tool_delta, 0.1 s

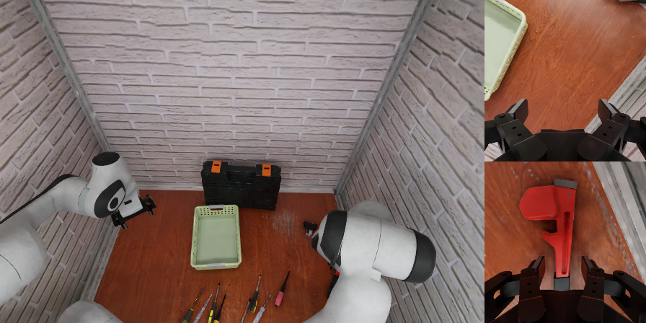R 434 1128 426, -1 100 0, 88 0 -48, 45. L -370 843 497, 0 100 0, -83 0 -56, 85. Camera 1157, 1 73 69, 100 -1 0

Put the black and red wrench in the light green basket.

R501500505500500502501 L500500500500500500500
